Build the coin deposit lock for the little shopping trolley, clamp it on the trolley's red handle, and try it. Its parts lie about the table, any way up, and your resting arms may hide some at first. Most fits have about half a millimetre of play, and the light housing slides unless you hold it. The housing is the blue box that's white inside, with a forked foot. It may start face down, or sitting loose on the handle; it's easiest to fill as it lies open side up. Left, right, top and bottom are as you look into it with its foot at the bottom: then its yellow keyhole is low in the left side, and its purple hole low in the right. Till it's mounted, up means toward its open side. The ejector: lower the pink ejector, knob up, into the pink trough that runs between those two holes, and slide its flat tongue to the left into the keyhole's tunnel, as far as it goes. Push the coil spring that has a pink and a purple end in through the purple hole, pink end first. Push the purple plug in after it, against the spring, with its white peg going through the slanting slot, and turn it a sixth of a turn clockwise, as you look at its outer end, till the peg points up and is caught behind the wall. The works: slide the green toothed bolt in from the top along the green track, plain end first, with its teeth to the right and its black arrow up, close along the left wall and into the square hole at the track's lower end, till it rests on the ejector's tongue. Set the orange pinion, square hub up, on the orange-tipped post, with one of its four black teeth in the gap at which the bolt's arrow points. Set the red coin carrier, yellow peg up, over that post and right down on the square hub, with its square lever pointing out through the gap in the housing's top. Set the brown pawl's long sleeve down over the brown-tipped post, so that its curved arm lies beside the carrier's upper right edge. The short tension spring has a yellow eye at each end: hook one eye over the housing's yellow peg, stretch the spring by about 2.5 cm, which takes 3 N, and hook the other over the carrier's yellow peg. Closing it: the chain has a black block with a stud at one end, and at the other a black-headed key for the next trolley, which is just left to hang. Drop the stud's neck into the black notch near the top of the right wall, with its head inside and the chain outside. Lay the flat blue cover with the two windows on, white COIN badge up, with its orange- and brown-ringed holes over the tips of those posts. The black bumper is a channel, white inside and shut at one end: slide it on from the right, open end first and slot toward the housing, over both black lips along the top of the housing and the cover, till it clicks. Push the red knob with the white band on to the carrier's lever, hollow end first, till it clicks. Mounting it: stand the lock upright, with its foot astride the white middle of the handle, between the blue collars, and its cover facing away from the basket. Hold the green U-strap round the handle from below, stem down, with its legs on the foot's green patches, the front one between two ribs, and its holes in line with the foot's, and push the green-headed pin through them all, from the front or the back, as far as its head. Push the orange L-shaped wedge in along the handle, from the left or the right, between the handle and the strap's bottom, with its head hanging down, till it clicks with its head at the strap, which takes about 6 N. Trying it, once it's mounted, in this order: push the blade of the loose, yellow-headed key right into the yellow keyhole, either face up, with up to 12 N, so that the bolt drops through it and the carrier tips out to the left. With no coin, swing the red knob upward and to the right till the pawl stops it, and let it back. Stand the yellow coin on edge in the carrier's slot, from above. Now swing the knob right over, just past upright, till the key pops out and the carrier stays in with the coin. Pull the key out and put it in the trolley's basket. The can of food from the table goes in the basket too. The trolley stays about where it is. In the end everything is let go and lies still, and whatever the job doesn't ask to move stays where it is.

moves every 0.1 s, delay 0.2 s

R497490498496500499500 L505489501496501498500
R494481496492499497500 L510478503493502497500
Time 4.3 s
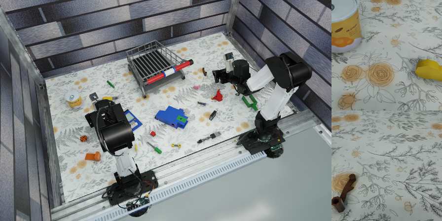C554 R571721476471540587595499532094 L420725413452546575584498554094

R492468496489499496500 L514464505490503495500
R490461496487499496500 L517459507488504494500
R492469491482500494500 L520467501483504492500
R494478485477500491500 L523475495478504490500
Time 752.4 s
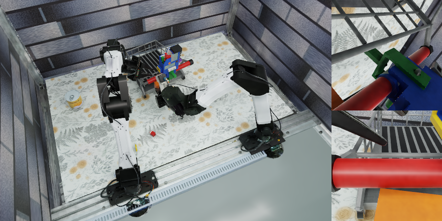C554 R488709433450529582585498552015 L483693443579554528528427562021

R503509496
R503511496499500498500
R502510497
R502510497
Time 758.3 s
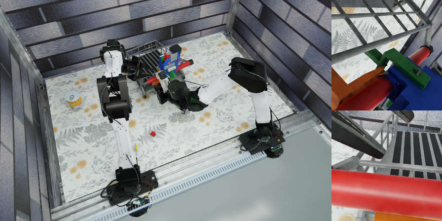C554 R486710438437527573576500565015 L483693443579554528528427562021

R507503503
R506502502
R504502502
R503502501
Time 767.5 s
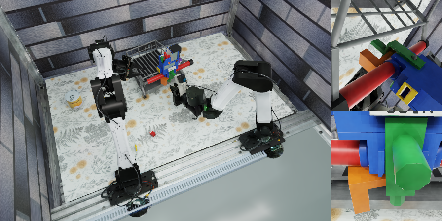C554 R505711440446515583584499554021 L473689440580553529528426561021

R494494502
R494494502
R494495502
R494495502
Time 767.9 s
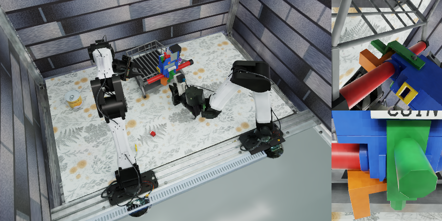C554 R505711440446514583584500554021 L473689440580553528527426562021

R495496501
R497498500
R497500499
R498500499
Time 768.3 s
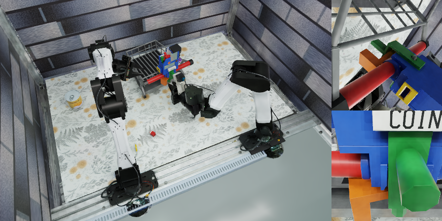C554 R504709441447512584584500554021 L473689440580553528527426562021

R498501499
hold
hold
hold
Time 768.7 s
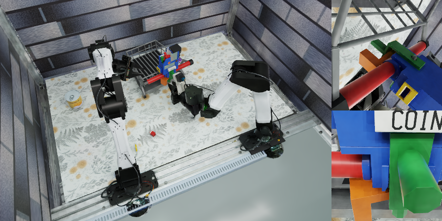C554 R504710441446512583584499554021 L473689440580553528527426562021

hold
hold
R500500500500500500540
R500500500500500500540
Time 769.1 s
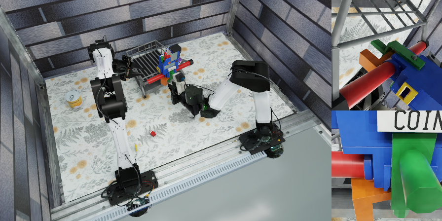C554 R503710441446512583584499555021 L473689440580553528527426562021

R500500500500500500528
R500500500500500500506
hold
hold
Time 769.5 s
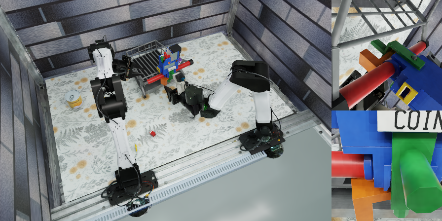C554 R503710441446512583584499555065 L473689440580553528527426562021

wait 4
R496501506
R493502510499500499500
R491503512
R491503510498499498500
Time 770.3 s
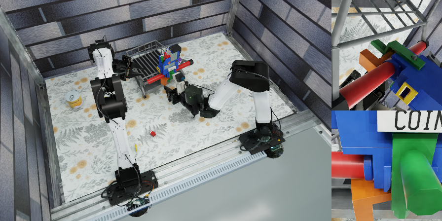C554 R502710442446512583584500554065 L473689440580553528527426562021

R494506505498498497500
R496507505498499497500
R497508505
R496507507
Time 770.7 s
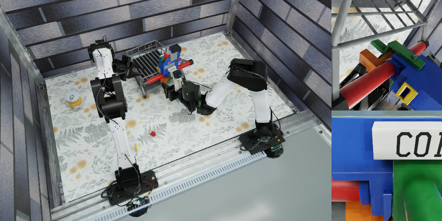C554 R500709445446512583584501555065 L473689440580553528527426562021

R496505507499500498500
R496505506
R498505503
R499505501
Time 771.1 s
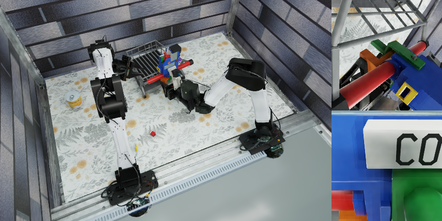C554 R499709448446512583584501554065 L473689440580553528527426562021

R500505500
R500504500
R500504500
R500504500
R500504500
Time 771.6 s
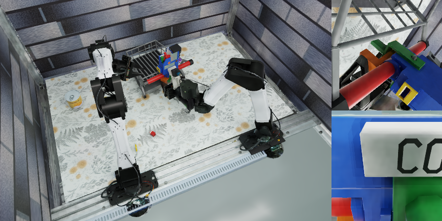C554 R499710448446512583584501555065 L473689440580553528527426562021

R500502500
hold
hold
hold
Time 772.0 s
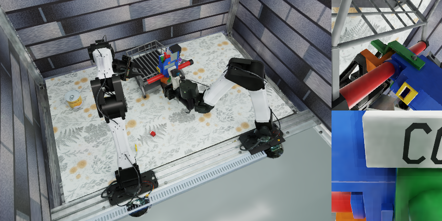C554 R499711448446514583584499555065 L473689440580553528527426562021

hold
R501499500500500501495
R502499501501500501495
R503499502500500501491
R505499502500500501491
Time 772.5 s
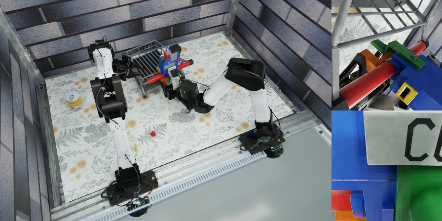C554 R498711448445514583583499555061 L473689440580553528527426562021

R507499503501501501491
R509499504501501501491
R508499503501501501491
R507499502501501501491
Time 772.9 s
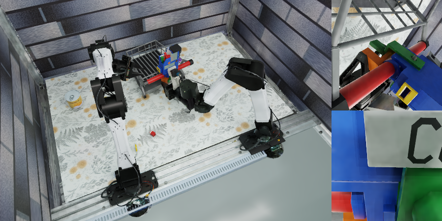C554 R499711448445514582583500556050 L473689440580553528527426562021

R506499501501501500491
R505499500501501500491
R504499499500501500491
R504499499500500501491
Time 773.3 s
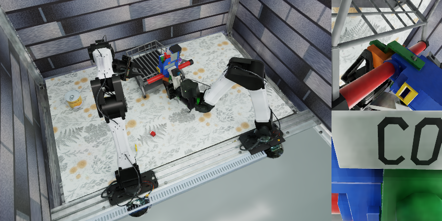C554 R500711449446514583584500555039 L473689440580553528527426562021

R503499498500500501495
R503499498500500500495
R503499499500500500495
R503499500500501500506
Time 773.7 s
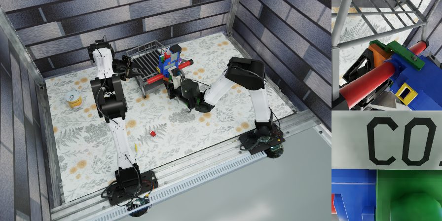C554 R500711449445514583583500555038 L473689440580553528527426562021

R503499500500501500514
R503499499500501500510
R503498500500501500505
R500494501
